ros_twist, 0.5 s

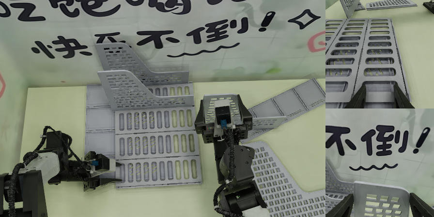R 376 -177 253, 100 1 -5, 2 -98 19, 83. L 267 98 25, 1 -90 -44, -100 0 -1, 40. Camera 56 -22 1050, 36 -2 -93, -5 -100 0

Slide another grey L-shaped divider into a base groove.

right_twist: {linear: {x: 0.000, y: 0.000, z: 0.000}, angular: {x: 0.00, y: 0.00, z: -0.01}}
right_gripper: {position: 0.070}
left_twist: {linear: {x: 0.000, y: 0.000, z: 0.000}, angular: {x: 0.00, y: 0.00, z: 0.00}}
left_gripper: {position: 0.040}
